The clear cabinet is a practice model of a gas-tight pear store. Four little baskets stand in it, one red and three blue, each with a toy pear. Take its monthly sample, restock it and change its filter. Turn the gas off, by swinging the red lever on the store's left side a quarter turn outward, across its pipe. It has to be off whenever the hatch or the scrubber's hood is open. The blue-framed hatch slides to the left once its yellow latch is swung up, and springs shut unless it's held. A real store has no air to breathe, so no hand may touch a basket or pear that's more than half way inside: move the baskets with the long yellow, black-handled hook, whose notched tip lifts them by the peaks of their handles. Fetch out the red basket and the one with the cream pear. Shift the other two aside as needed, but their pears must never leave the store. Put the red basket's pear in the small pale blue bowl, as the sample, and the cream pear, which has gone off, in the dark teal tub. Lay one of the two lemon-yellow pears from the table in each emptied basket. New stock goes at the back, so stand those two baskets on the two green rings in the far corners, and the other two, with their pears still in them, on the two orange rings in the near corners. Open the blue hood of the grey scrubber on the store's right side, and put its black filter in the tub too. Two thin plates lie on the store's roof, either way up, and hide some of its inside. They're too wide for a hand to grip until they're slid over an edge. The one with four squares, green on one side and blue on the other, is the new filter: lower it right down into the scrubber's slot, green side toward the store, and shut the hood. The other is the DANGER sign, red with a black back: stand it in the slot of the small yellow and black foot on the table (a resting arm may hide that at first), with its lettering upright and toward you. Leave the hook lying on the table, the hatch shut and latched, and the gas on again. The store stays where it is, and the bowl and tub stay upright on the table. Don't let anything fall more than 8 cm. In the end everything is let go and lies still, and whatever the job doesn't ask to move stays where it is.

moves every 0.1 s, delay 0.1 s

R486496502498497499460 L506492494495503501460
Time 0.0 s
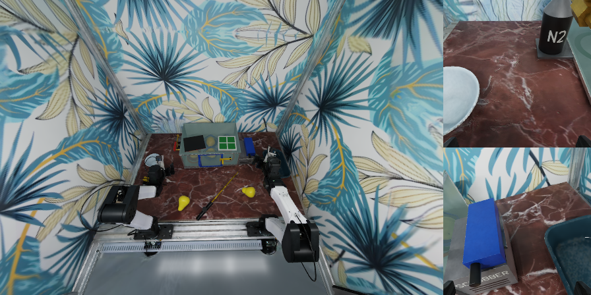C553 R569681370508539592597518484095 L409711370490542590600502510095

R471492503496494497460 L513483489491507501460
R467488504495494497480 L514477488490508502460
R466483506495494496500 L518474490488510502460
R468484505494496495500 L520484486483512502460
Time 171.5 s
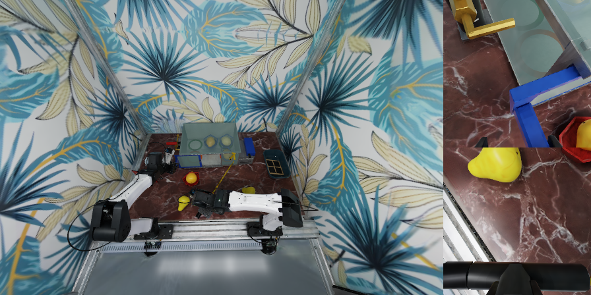C553 R480699298466592520550500586024 L428701365526569567595494469048

R479498480500491499490
R473495478499489501490
R467493481499486503490
R465492486500484505490
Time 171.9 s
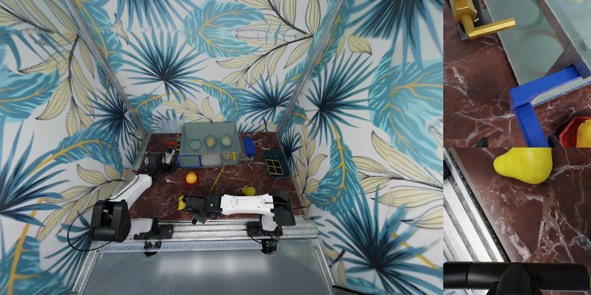C553 R474700292467593516542499591024 L428701365526569567595494469048

R485492505501482505490
R501491520502480506490
R506491520502484505490
R513491525502486505490
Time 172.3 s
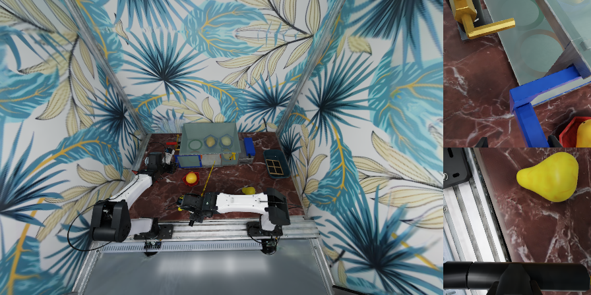C553 R471700293464593509527500596024 L428701365526569567595494469048

R513489525502484505490
R515491524501484505490
R519493528501485503490
R523495526500484502490
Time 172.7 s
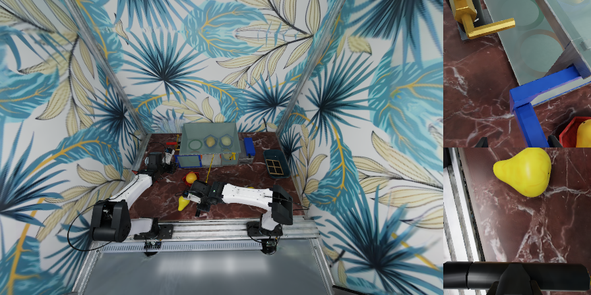C553 R476700304463593506517500599024 L428701365526569567595494469048

R525496524499483501490
R524497526499483500490
R520497528499483501490
R515497529499483501490
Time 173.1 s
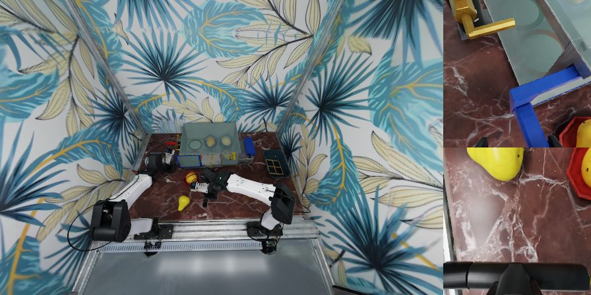C553 R484701316463593502507500600024 L428701365526569567595494469048

R506496520499485502490
R502496517499488502490
R503496515498490502490
R502495515497492502490
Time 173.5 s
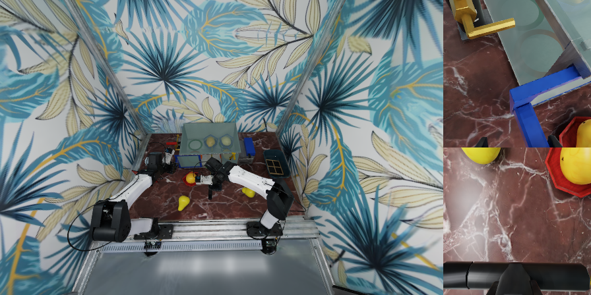C553 R488701326464593499497500600024 L428701365526569567595494469048

R502495513497494502490
R501497509497496501490
R498498505496496502490
R497499504496497502490
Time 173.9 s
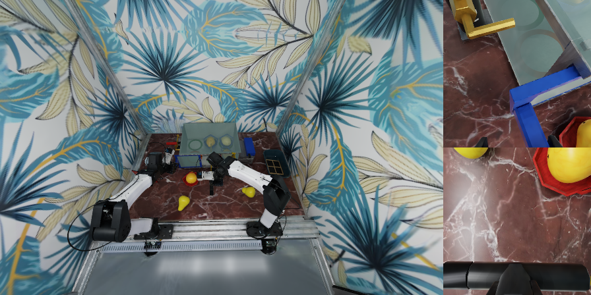C553 R489701332464593498494500600024 L428701365526569567595494469048

R497500504496498502490
R497498501496499502490
R496497499496499502490
R496496497497499502490
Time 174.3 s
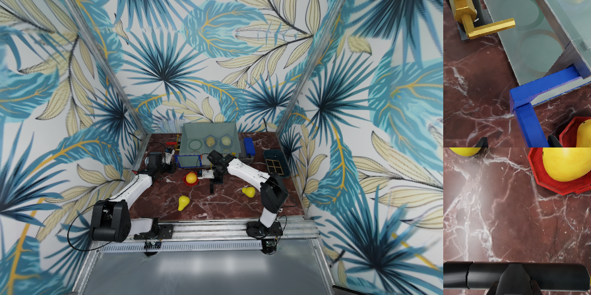C553 R489702335464593496493501600024 L428701365526569567595494469048

R496496500498499501490
R497496502500500501490
R497496505502500501490
R498497504
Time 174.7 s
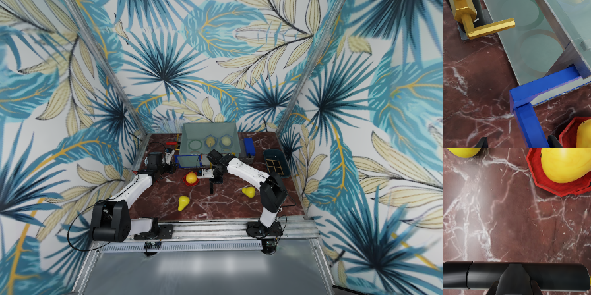C553 R489702335464593496493501600024 L428701365526569567595494469048

R498497504
R498497503
R498497502
R498497501
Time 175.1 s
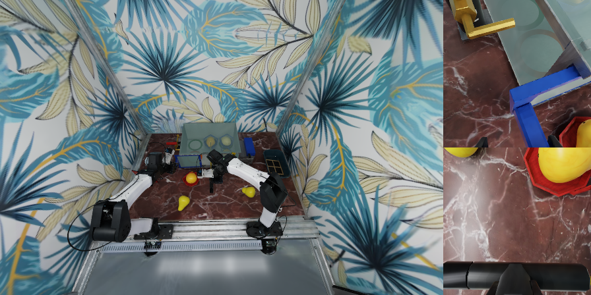C553 R489702336464593497493500600024 L428701365526569567595494469048

R498497501
R498497501
R498497501
R498497501
R498497501
R498497501
R498497501
R499497501
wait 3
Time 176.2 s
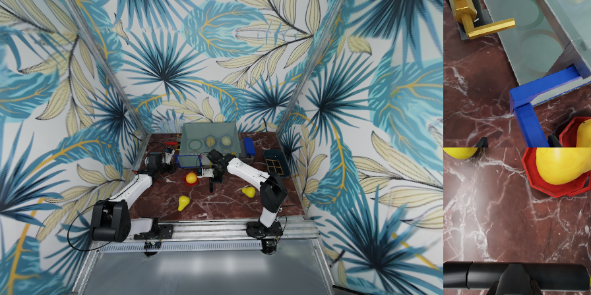C553 R488702336463593498493499600024 L428701365526569567595494469048

R500498501497500500490
R500497503495499500490
R499497507495498500490
R500500507494498500490
R501501505494498500490
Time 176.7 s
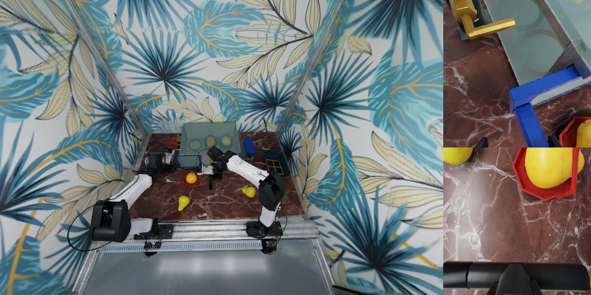C553 R488699340462592498493499600024 L428701365526569567595494469048

R501501504495498499490
R501498503496498499490
R501497503496499499490
R503495501497499498490
